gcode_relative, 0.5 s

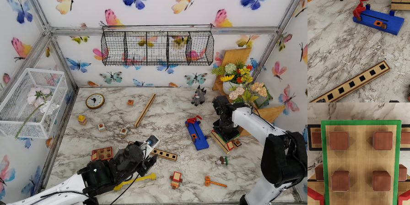R 331 -283 90, 13 -24 -96, -88 -47 0, 45. L 191 73 219, 66 -53 -53, -70 -70 -17, 54. Camera -120 62 867, 65 0 -76, -1 -100 0

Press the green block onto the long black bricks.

T1 G91 G1 X-0.3 Y-0.6 Z-5.2 A0.0 B0.0 C0.0 S28.7
T2 G91 G1 X0.0 Y0.0 Z0.0 A0.0 B0.0 C0.0 S53.9
